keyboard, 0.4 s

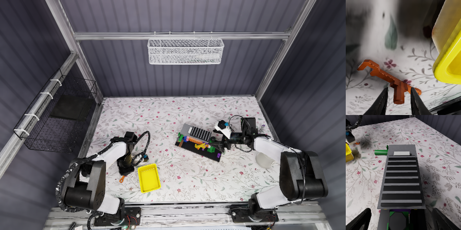R 213 750 459, -81 48 33, 39 2 92, 87. L -245 845 316, -19 98 -9, 43 0 -90, 33. Camera 872, 0 78 63, 100 0 0

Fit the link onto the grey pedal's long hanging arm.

R> a24 f9 w10 L> a1 r27 s9 k2 j1 x33
